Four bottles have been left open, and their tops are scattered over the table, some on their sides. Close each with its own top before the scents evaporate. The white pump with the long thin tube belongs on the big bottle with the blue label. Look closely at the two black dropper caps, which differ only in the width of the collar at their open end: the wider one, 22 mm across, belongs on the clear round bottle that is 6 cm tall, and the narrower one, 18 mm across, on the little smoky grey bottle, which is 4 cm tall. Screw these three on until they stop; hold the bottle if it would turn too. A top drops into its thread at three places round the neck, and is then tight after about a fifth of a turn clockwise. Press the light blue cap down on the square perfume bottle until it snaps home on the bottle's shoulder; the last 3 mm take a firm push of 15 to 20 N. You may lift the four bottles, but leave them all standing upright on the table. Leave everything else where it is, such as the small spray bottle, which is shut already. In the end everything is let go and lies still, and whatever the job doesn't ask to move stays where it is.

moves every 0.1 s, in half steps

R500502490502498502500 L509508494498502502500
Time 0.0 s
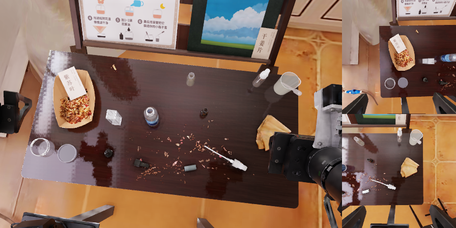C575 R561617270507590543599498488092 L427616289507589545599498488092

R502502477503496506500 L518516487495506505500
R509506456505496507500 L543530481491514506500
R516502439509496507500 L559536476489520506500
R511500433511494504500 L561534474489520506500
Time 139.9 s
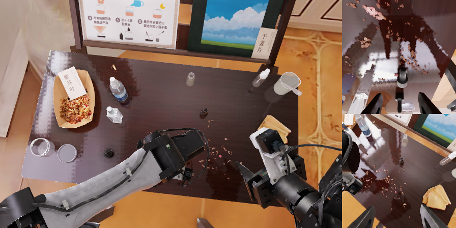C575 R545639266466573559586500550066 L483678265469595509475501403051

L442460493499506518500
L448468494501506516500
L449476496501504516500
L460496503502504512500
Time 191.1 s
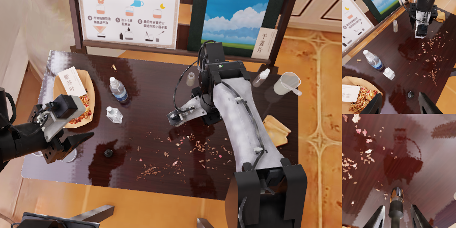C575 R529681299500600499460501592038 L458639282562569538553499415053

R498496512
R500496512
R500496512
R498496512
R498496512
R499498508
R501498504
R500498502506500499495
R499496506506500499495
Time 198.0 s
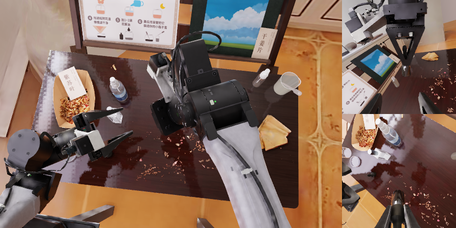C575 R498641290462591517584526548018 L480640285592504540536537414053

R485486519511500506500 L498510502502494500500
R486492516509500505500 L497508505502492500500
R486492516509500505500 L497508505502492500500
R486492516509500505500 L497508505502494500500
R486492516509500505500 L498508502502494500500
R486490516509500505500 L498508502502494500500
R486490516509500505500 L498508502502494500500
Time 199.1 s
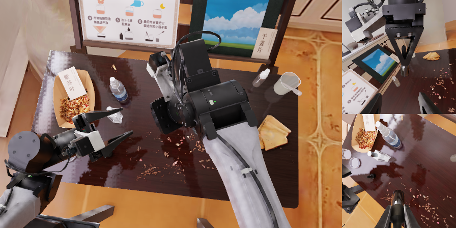C575 R498641291461590519584526548018 L480641285591504542537538415053

R489490510507500505500 L498506502
R489488510507500505500 L500504502
R489488510507500505500 L500506502
R489488510507500505500 L500508502
R489488510507500505500 L500508502
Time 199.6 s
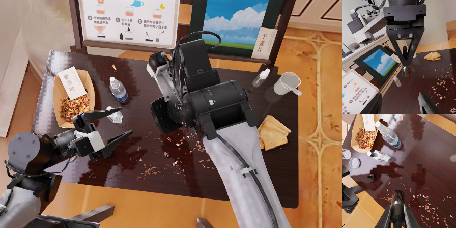C575 R498641291461590519584526548018 L479640285591503542538539416053

R489488510507500505500 L500508502
R489490508507500503500 L500508500
R490490504 L500506500
R492492501 L500506500
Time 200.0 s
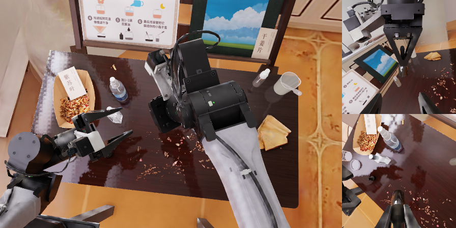C575 R497640292460589521583526549018 L479640285591503542538539416053

R496496501 L500506500
L500506500
L500506500
L500506500
L500504500
hold
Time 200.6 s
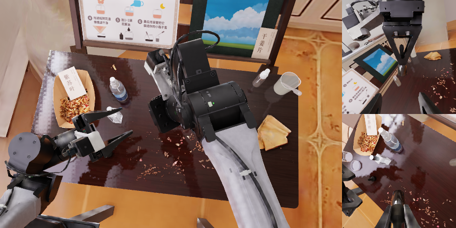C575 R497640292460589521583526549018 L479641285590503543538538416053

hold
hold
hold
hold
L511490516504496499500
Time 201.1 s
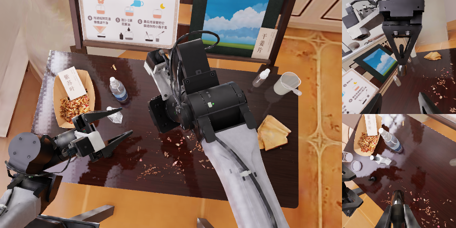C575 R497640292460589522583526549018 L480641285590503543538538416053

L517476532508494499500
L539478542510494496500
L555472550512494496500
L567474548512494496500
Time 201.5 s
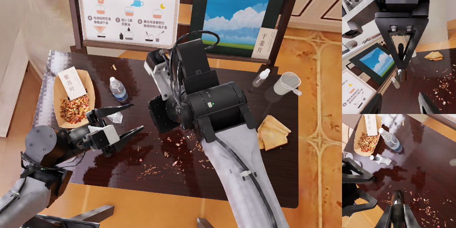C575 R497640292460589522583526549018 L487644289590505542538537415053

L560474547511494494500
L541470542513492494500
L533470539511492494500
L530468532511494494500
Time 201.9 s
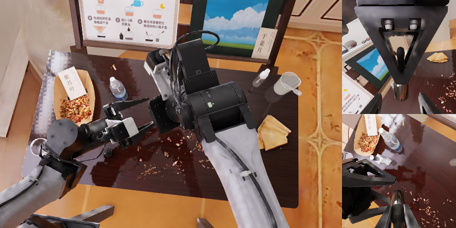C575 R497640292460589522583526549018 L494645292590505544539538416053

L531468529511496494500
L522472525509496494500
L513478518507498495500
L508480511505500495500
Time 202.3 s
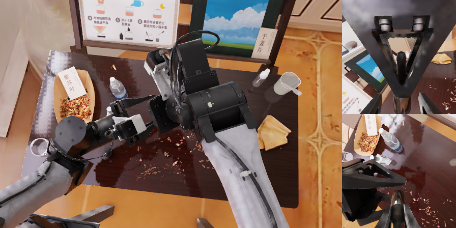C575 R496640292460589522583526549018 L497645294589505544540538417053

L509484507504502497500
L511486502
L510492498502504498500
L508494501
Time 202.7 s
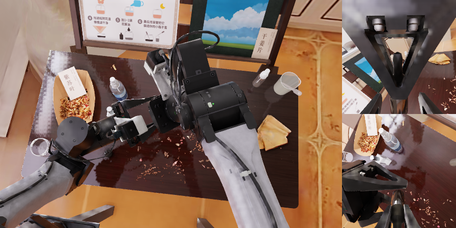C575 R496640292460589522583526549018 L498645294590505544539538416053

L507494503
L505490503
L504488501
L505486503
L505486503
L505488503
L503488504
L503488504
L503488504
L503488504
L503488504
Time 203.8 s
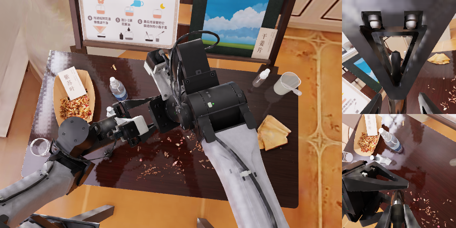C575 R496640292460589522583526549018 L498646293590505543538538416053

L503488504
L503490504
L503490504
L503490504
L503490504
L503490504
L503490504
L503490504502502498494
L503490504502502498494
L503490504502502498488
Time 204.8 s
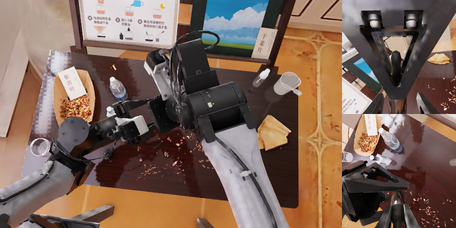C575 R496640292460589522583526549018 L498646293590505543538538416046

L503488504502502498488
L503488504502502498488
L503488504502502498488
L503490504502500498488
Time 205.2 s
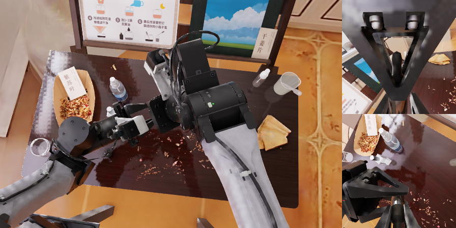C575 R496640292460589522583526549018 L499646294590504543539538416027

L502490502502500498488
L502490502502502500488
L502492500502502500489
L502492500502502500494
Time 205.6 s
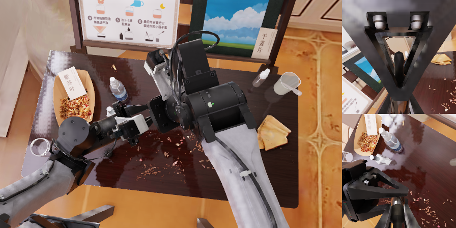C575 R497640292460589521583526549018 L498646294590504544539538416021

L502490500502502500494
R500498502500500500514 L502490500502502500494
R500498502500500500509 L502492500502502500504
L502492500
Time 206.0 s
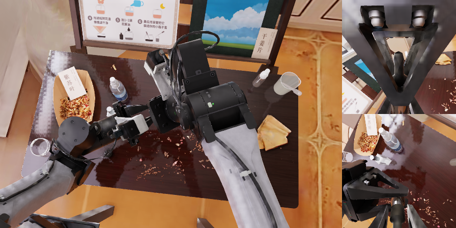C575 R497640292460589521583526549028 L498646294590504544539538416021

L502492500
L502492500
L502492500
L502492500
R500498500 L502492500
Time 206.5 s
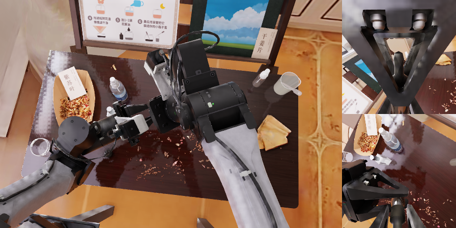C575 R497640292460589521583526549027 L499645294590504544539538416021

R502498500 L502494500
R506496497
R511494492
R511494492
R510494488
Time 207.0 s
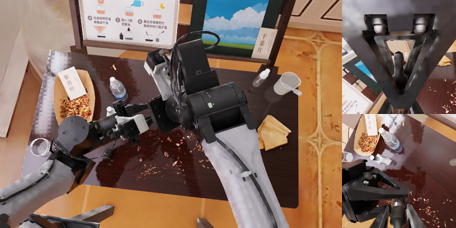C575 R497640292460589522583526549027 L499645294590504543539538416021

R513496482498498498500
R510498486498500500500
R507500491
R505504491
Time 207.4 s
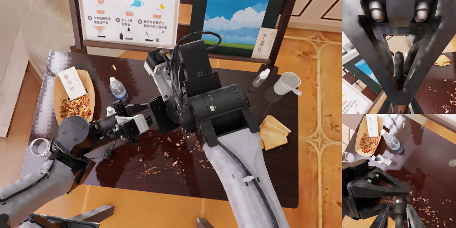C575 R497638291460589523583525549027 L499645294590504543539538416021

R505506491
R507506491
R507506491
R507506491
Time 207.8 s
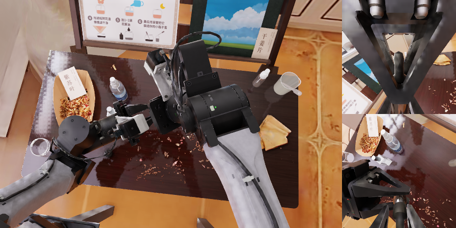C575 R497638291460589523583525549027 L499645294590504543539538416021

R505506491
R505506491
R505506491
R507506491
R505506491
R505506491
R505506491
R505506491
R509506490494500499500
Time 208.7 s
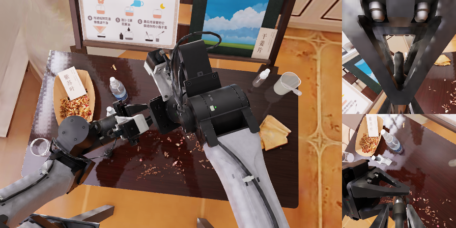C575 R497638291460589523583525549027 L499645294590504543539538416021

R512506488492502499500
R510498498496500499500
R506488509500500500500
R502484512
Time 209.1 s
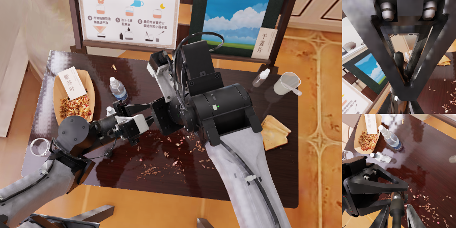C575 R498638290460589521584526548027 L499645294590504543539538416021

R501482516
R500492510
R498504502
R498508502
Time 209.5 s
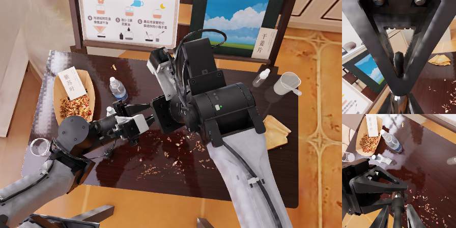C575 R498637291460589522584526548027 L499645294590504543539538416021

R498508502
R498508502
R498508502
R498508502
R498506502
R498506502
R499504504
R497504505
R497502505
R497502505
R497502505
R497502505
R497502505
R497502505
R497502505500498500494
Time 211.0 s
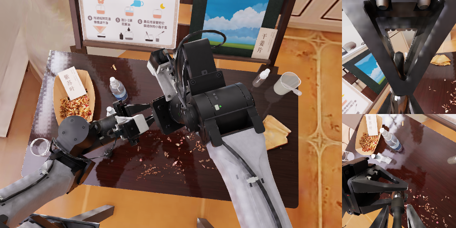C575 R498637291460589522584526548026 L499645294590504543539538416021

R499502504500498500494
R499502504500498500488
R499502504498500500488
R499502504498500500490
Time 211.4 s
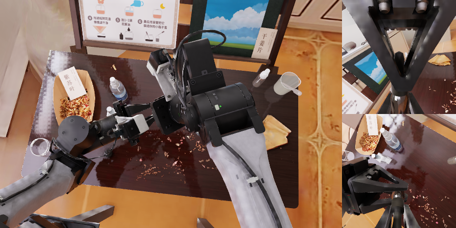C575 R498637291460589522583526549018 L499645294590504543539538416021

R499502504498500500490
R499502504498500500494
R499502504498500500494
R499502504482538511494
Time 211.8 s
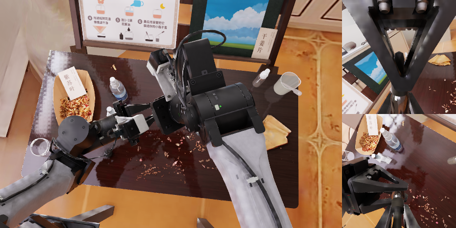C575 R498637291460589522584526548018 L499645294590504543539538416021

R499502504463576520504
R499502504448608529500
R499502504439626534500
R499500504435636537500
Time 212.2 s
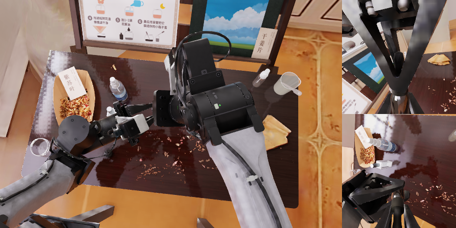C575 R498638291459589521591541503018 L499645294590505543538538416021

R499498504431644538500 L500496500
R499498504430648540500 L498496502
R499498506430652540500 L498496502
R499498508446616529500 L500496500
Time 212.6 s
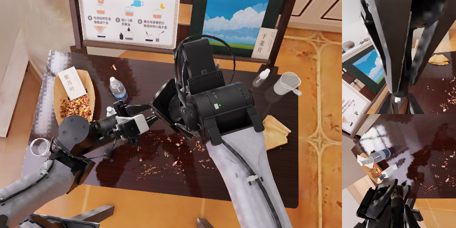C575 R498638291458589519567545440018 L499645294591505542538537415021

R501498508465580520500 L500494500
R502500510478550512500 L500494502
R504500510487532506500 L498496502
R504500510490524504500 L498496502504500497530
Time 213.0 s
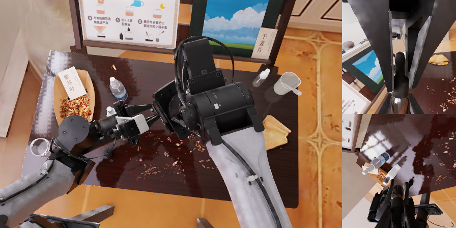C575 R498638291457588519550541424018 L499645294591505542537537415026

R504500510494520503500 L498494502504500497530
R504498510496514501500 L500496502502500500519
R504496510498510500500
R504496510500508500500
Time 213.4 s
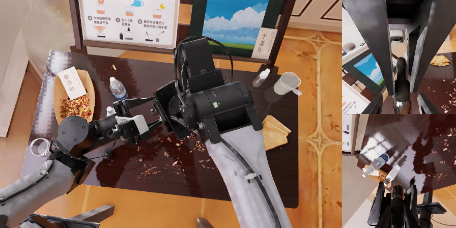C575 R498638291457589518546539421018 L499644294591504542538538416050

R504496510500508500500
R503494508502508500500
R503494508502508500500
R503494508502506500500
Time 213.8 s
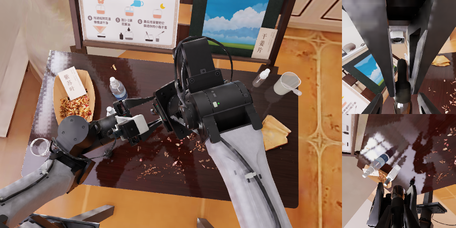C575 R498639291457589518546539420018 L499644294591503542538539416050

R503494508502506500500 L500504500
R503494508502506500500 L500504500
R503494508502506500500 L500504500
R503494508502506500500 L500504500
R503494508502506500500 L500504500
R503494508 L500504500
R503494508 L500504500
R503494508 L500504498
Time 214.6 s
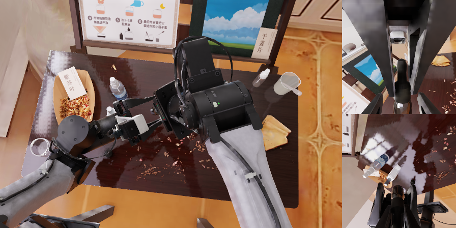C575 R498638291457588519544539419018 L499644294591503542538539416050

R503494508 L500504500
R505498505 L500504500
R505500503 L500506500
R505502503 L500506498
R505502503 L500506500
R505502503 L500506500
R504502501 L500506500
R505502503 L500506500
R504502501 L500506500
R504500501 L500506500
L500506500
R504502501 L500506498
L500506500
R502502502500500498506 L486506488496502501500
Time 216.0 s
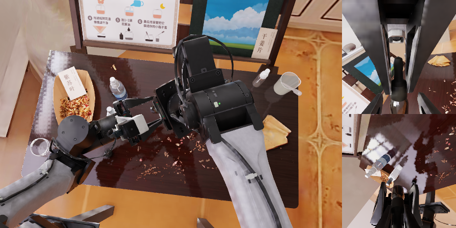C575 R498638292457588520544539419018 L499644294591503542538539416050

L472506478496504501500
L447504464496504501500
R504504499 L427508453494504503500
R504504499 L431514453490504504500
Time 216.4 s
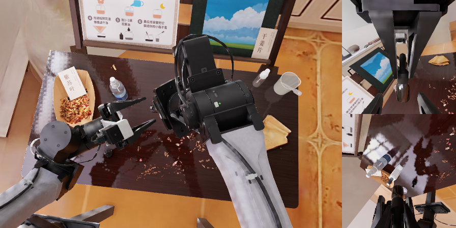C575 R498637292457588520544540419018 L491640291590501543539541418050

R516512501501498492500 L432514455485502509500
R531522505503496483500 L432520455480500511500
R549542502504488475500 L437518464470494517500
R561560498503478467500 L451522472459490521500
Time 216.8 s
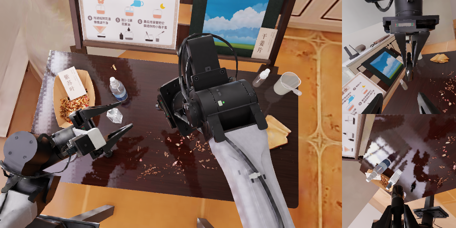C575 R502639293462590522546539421018 L479634286588503547542542419050

R569578491500470462500 L460534480447488525500
R575588486497464458500 L460534488444486528500
R555570487496470466500 L468544493451488522500
R557570487494468466500 L464552492449484525500
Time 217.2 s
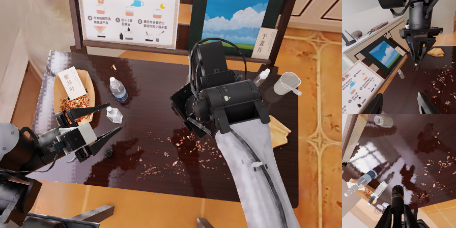C575 R511647293474595519561531427018 L475632285584519550542533416050

R559572488492464465500 L456550493448480527500
R552564485491470471500 L461536496459482521500
R558572484489468467500 L454526493459482523500
R562574480488462465500 L450532490454480526500
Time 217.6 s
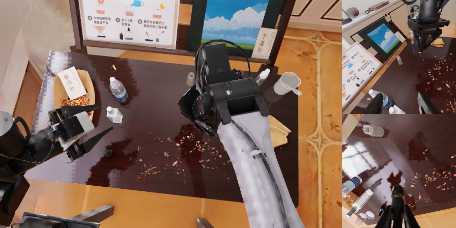C575 R518654293484598515573522435018 L469632285577536553547523415050

R550562482490468473500 L458528491461484523500
R556568481485466472500 L460530488455486524500
R562570482483462470500 L455542483447488525500
R569580478478458467500 L449540484443488526500
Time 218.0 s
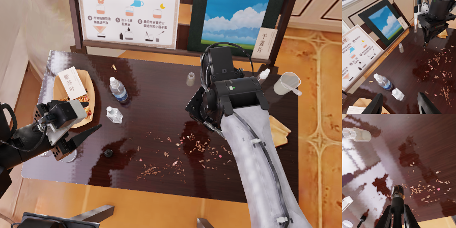C575 R526662293494599510583511445018 L463631286568552552552515416050

R573584476476456465500 L448540480443490526500
R555584475475460474500 L463554474450494518500
R537578478477466484500 L475564472460496513500
R521560478480474491500 L485558472469498507500
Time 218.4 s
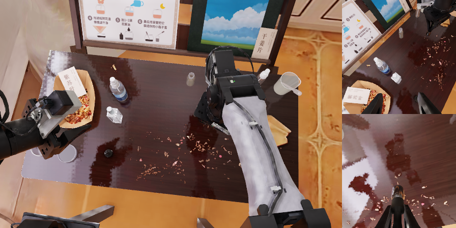C575 R533672293503600502591499458018 L457634285561566544554506416050

R511548482485482494500 L491548481479500506500
R504540485488488498500 L493546485482500503500
R500542488490490500500 L500538486486500498500
R498544488488492500500 L506534485485502494500
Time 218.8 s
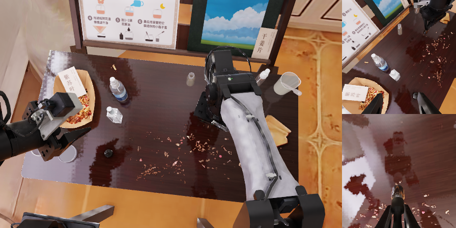C575 R533676295503600502592498462018 L457636284560568543554505416050

R498538486488494502500 L506530487487502494500
R495534485488494502500 L506524487489502494500
R493528485490494504500 L506524487489502494500
R492528487490494504500 L506524489489502494500
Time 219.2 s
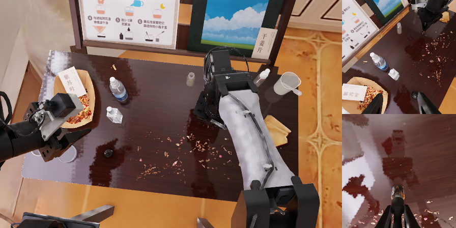C575 R533679296503600501593498462018 L457636284560568542554504416050

R490520487493494505500 L506522489489502494500
R488512488495496505500 L506522489489502494500
R488512486495496505500 L506522489489502494500
R489512484493496505500 L506522489489502494500
R489512484493494505500 L506522489489502494500
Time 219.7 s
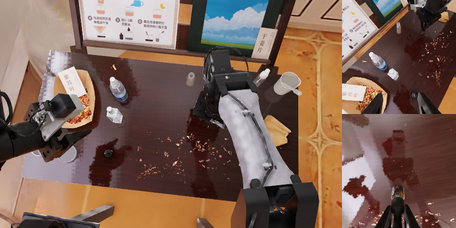C575 R532680297502600501593498462018 L457637283560568541554503416050

R489512484492494503500 L505518491491502495500
R489512484492496503500 L503512495493500497500
R489512484492496503500 L502508498
R491512483492496503500 L502506498
R491512483492496503500 L502506498
R491512483492496503500 L502506498
R489512484492494503500 L502506498
R491512483492494503500 L502506498
R491512483492496503500 L502506498
R493512483492496503500 L502506498
